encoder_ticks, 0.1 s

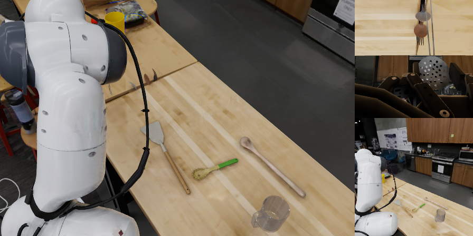R joints 33 30 37 -105 -79 112 122, 422 546 207, 75 -13 -65, 20 98 2, 49. Camera -12 -292 919, 46 47 -75, 71 -71 0
2428,2389,2474,853,1147,3317,3439,49

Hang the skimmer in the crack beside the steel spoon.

2440,2416,2472,876,1156,3303,3422,9
